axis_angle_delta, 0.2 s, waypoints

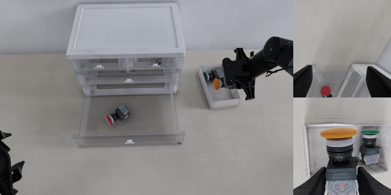R 468 -263 112, 33 16 -93, 94 9 34, 36. L 208 348 190, 60 9 -79, 72 36 59, 66. Camera 12 32 697, 56 -1 -83, -2 -100 0

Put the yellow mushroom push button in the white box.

right position: 3.9 0.3 -1.1; rotation: 0.58 0.75 -0.32 0.8; gripper: 3.1
left position: 0.0 0.0 0.0; rotation: -0.96 -0.14 -0.22 0.1; gripper: 6.7
